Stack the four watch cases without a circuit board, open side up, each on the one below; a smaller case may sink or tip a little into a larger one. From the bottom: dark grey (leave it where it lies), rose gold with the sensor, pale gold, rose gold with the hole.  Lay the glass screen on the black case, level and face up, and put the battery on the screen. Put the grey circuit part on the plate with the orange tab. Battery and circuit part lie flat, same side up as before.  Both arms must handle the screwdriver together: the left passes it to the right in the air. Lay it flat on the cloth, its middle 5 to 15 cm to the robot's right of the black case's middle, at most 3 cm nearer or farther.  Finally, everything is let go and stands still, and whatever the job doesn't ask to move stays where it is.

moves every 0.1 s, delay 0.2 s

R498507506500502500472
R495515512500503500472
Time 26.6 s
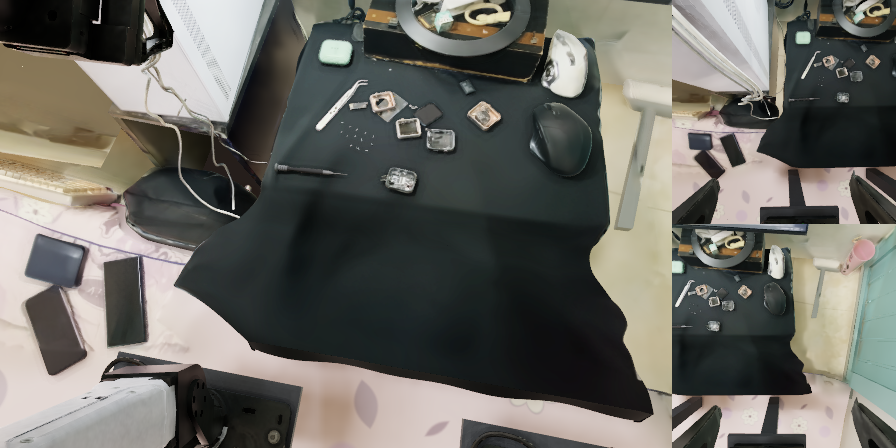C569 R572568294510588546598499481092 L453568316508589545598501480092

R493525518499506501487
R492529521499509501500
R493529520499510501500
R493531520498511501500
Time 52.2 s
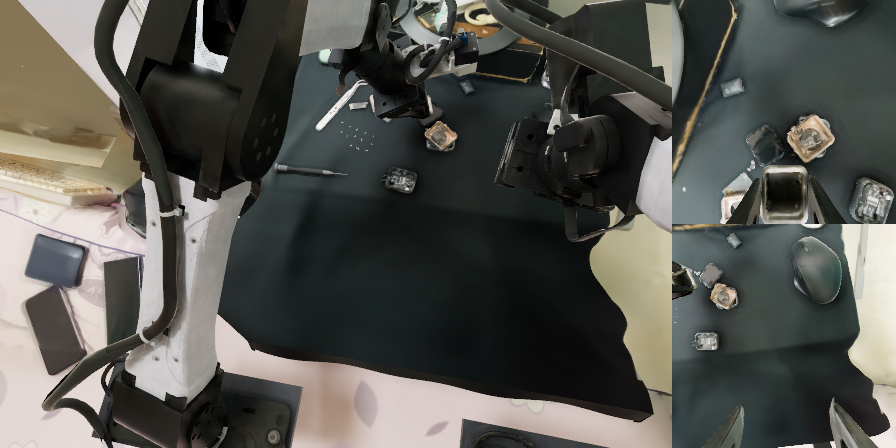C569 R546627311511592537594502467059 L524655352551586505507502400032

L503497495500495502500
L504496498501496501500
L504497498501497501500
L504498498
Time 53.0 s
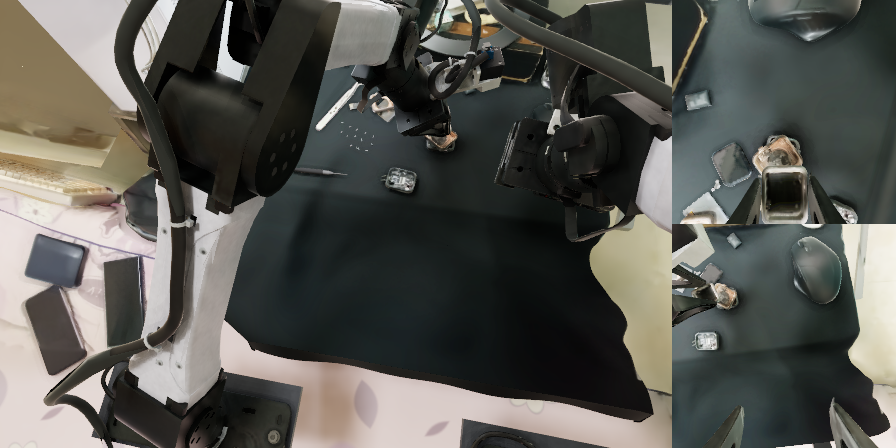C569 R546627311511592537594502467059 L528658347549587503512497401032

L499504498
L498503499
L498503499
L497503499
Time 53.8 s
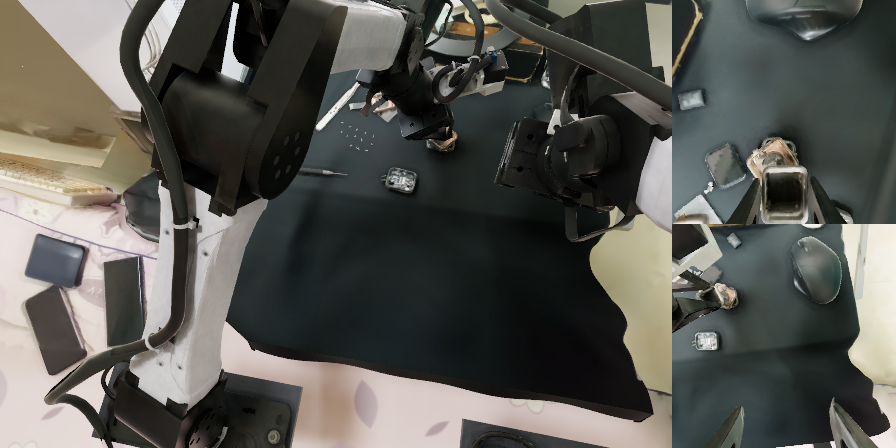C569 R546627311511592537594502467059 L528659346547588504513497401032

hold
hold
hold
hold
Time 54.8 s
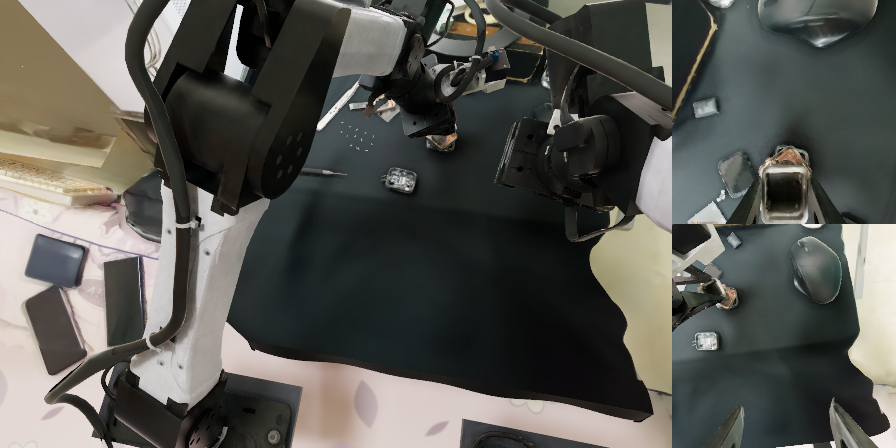C569 R546627311511592537594502467059 L529661348549587508513502401032

L502506503
L503504504
L503504504
L502505504
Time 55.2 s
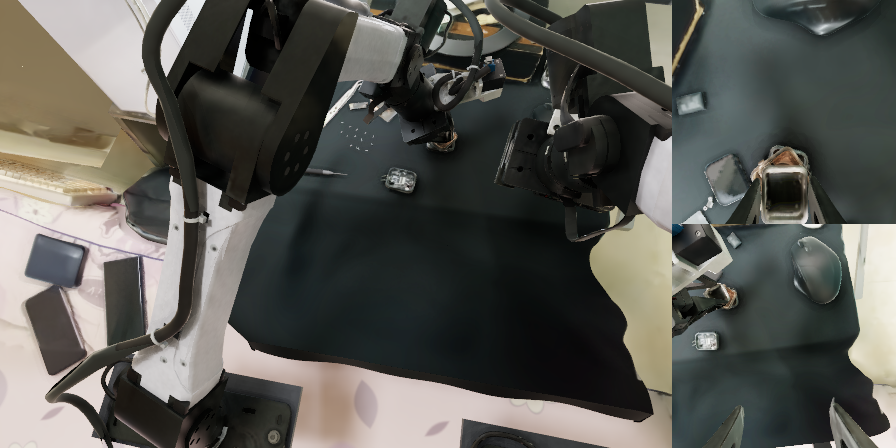C569 R546627311511592537594502467059 L529664348549587507513501401032

L502505504
L502503504
L503501504
L503499504
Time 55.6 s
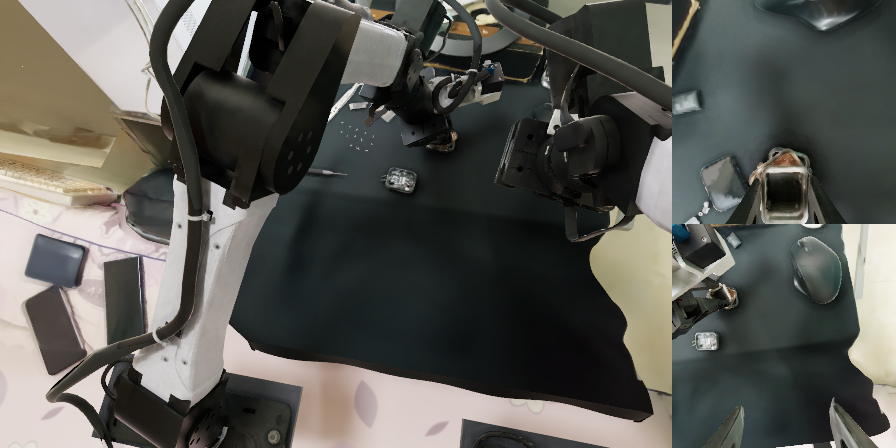C569 R546627311511592537594502467059 L529666348549587507513501401032

L503499504
L503499504
L503499504
L502498504
L503497505
L502497504
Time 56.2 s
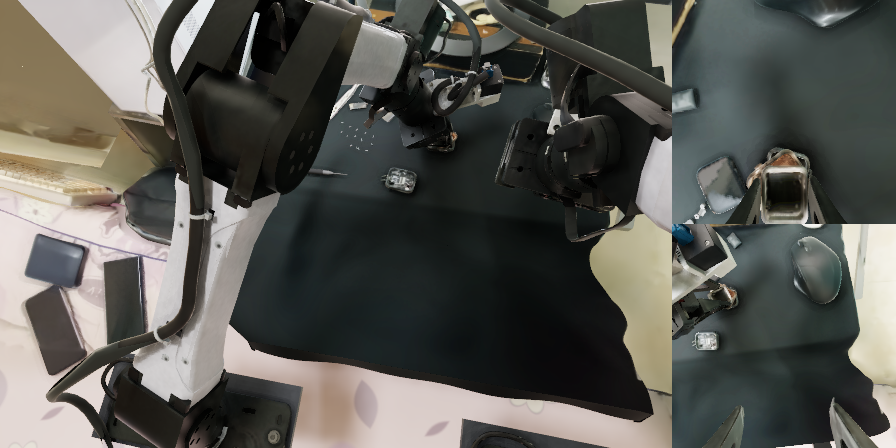C569 R546627311511592537594502467059 L529666348549587507513500401032

L502497503
L501498501
hold
hold
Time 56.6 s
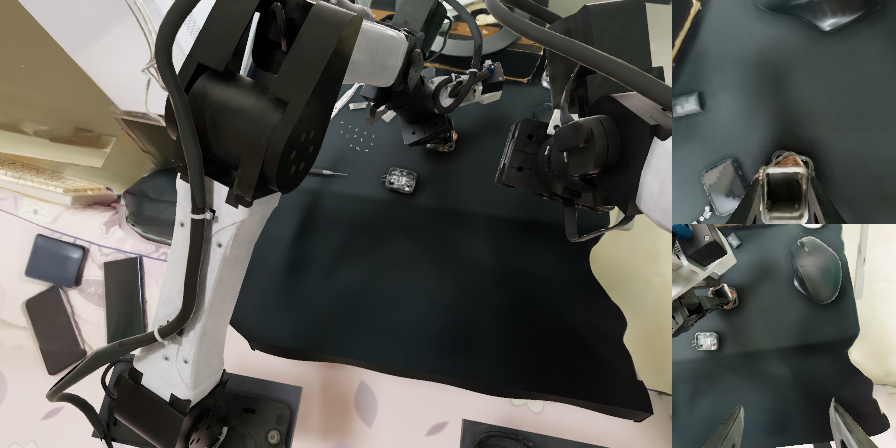C569 R546627311511592537594502467059 L530666349549587508513501401032

hold
L500499500501500500517
L500499500501500500517
L500499500500500500510
hold
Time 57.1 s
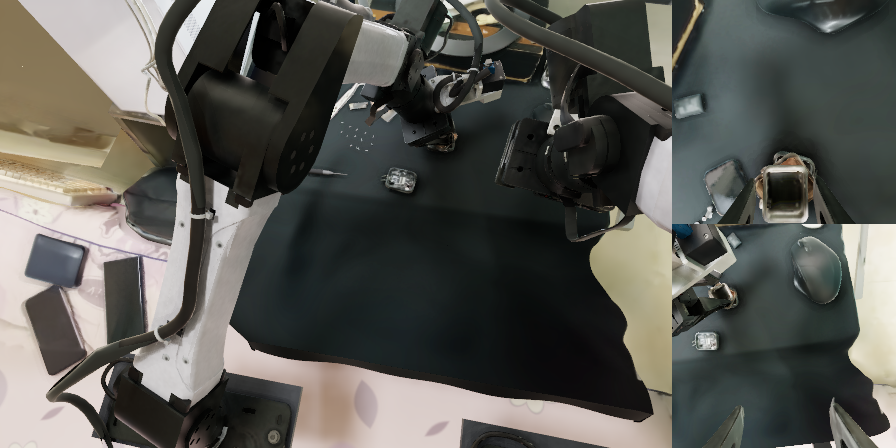C569 R546627311511592537594502467059 L530666349549587508513502401048

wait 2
L502485503502500499500
L504471507505500497500
L506460511507500496500
L505447509507500496500
L503437506507500496500
L489442502505495497500
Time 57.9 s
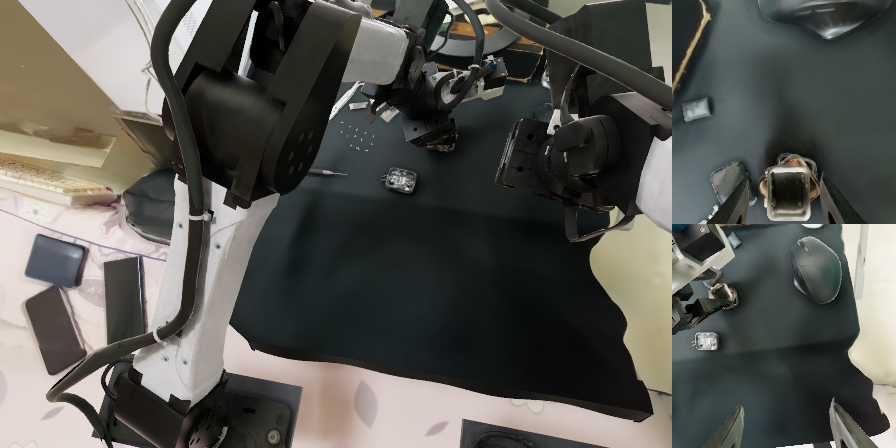C569 R546627311511592537594502467059 L531662350550586510513503401049

L475453499503490499500
L462466493499487501500
L465479496498488501500
L460480498498486502500
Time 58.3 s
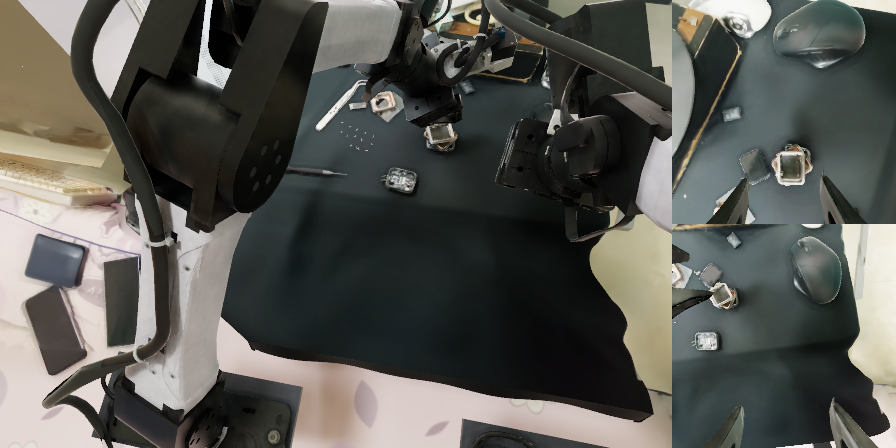C569 R546627311511592537594502467059 L528647349551584515518506402049

L457478496498485502500
L453473494498484502500
L463474497500487501500
L462476497500487501500
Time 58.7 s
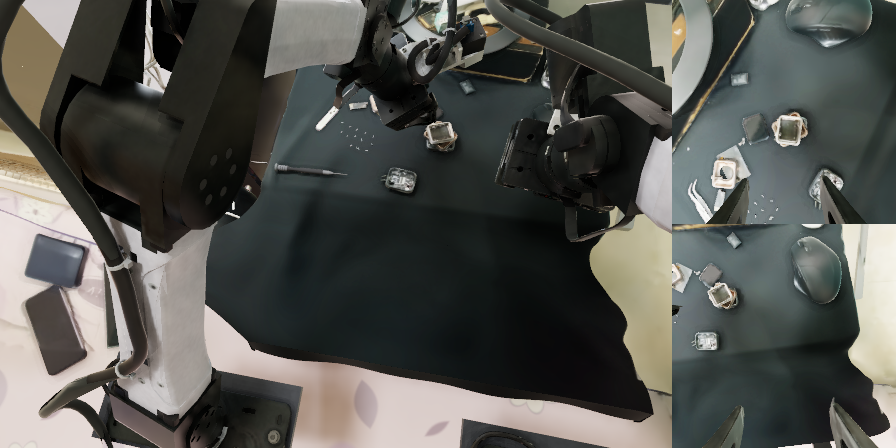C569 R546627311511592537594502467059 L515642347547586519532503405049

L459478493498486501500
L453478491497484502500
L462479495499487502500
R497502505500498500500 L463479495500487502500
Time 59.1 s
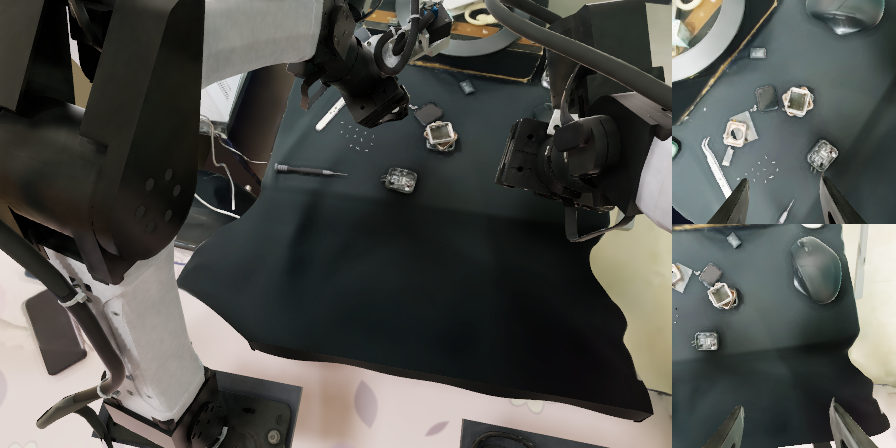C569 R546627311511592537594502467059 L506638345543588522543501410049

R494504510500496500500 L460480492498486502500
R492506515500494500500 L453479490497484502500
R491504516501494500500 L462481494499487501500
R486503525503490501500 L463481493500487501500
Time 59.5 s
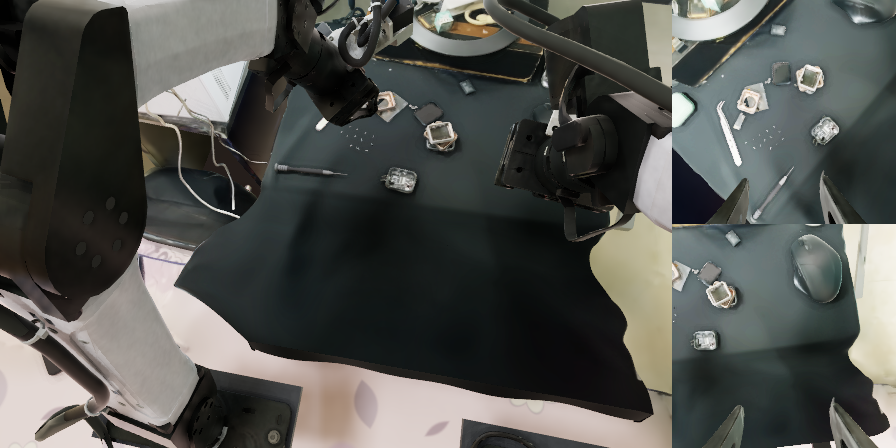C569 R546629312511593535595501468059 L495632344538589525554500416049

R481503535504487501500 L460482490498486502500
R477507539503484501500 L453480488498484503500
R479505530502486501500 L462482493500487502500
R478505532502484502500 L477488494500492501500
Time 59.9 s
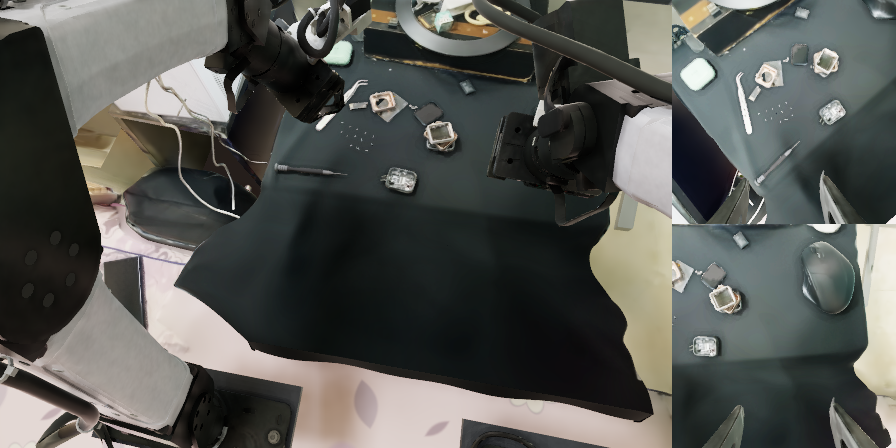C569 R544633319509593537597500476059 L484627342533590528565499424049

R475506538503482502500 L488496494499496501500
R472508543503480502500 L491498494
R470511541502479502500 L491498495
R469511543503479502500 L492498495
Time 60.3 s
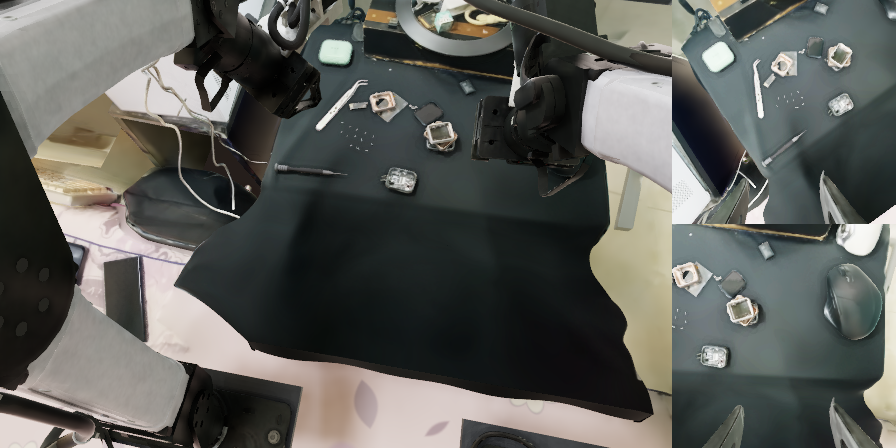C569 R539637329503593538600500492059 L480625342532590529569499427049

R470510542503479502500 L492497496
R469511542503478502500 L493497496
R469512542503478502500 L495497498
R469512540502478502500 L498499498
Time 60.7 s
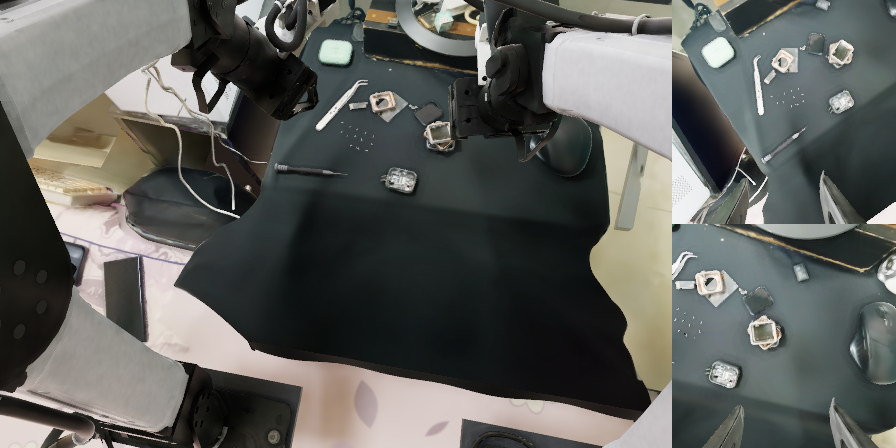C569 R534642340497592538600500507059 L479624341531591529570500428049

R469515539502478502500 L499501498
R470518537502477502500
R472518532502479502500
R477523523501479502500
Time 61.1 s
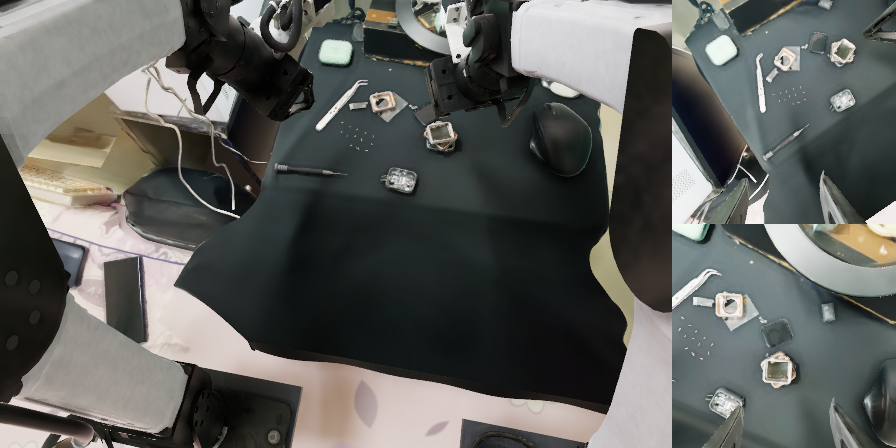C569 R527648354489592538596500527059 L478624341530591530570500429049

R481524517501481502500
R484524513501483502500
R485521512501485503500
R487515512502487503500
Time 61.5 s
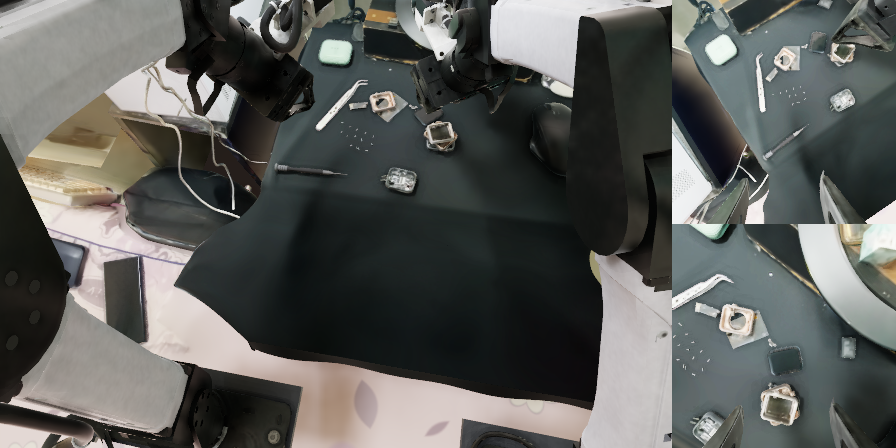C569 R524655357484592535591500541059 L478624341530591530570500429049

R489511512503489503500
R491509511503491503500
R492509510502493503500
R494510510502494503500
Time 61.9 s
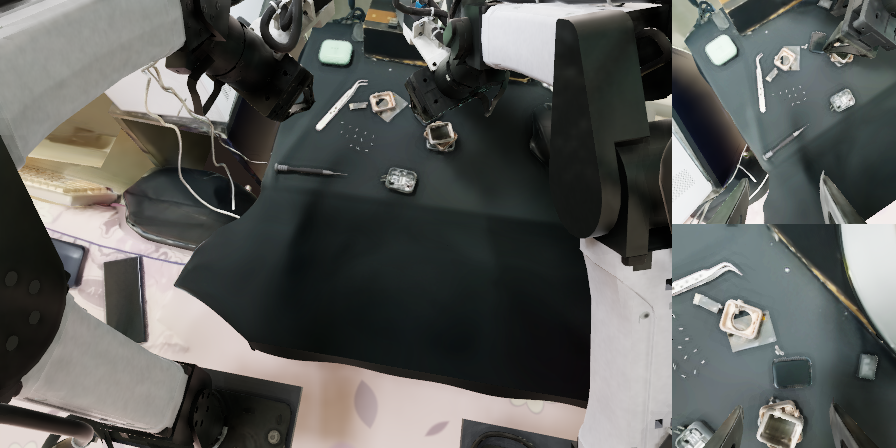C569 R522659359480592534587500549059 L478624341530591530570500429049

R494510510502494503500
R495510509502494503500
R495508508502495503500
R494505508502496503500
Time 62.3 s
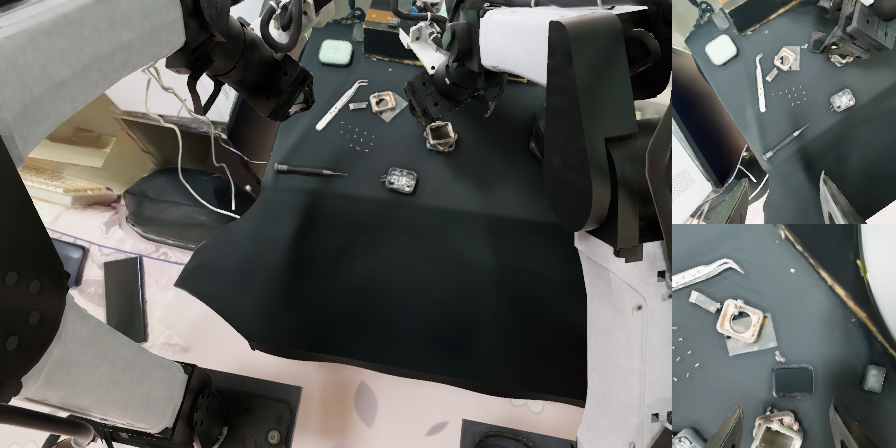C569 R522662359479592533585501553059 L478624341530591530570500429049

R494502508502497503500
R494502508502497503500
R494502507502497503500
R494502507502498503500
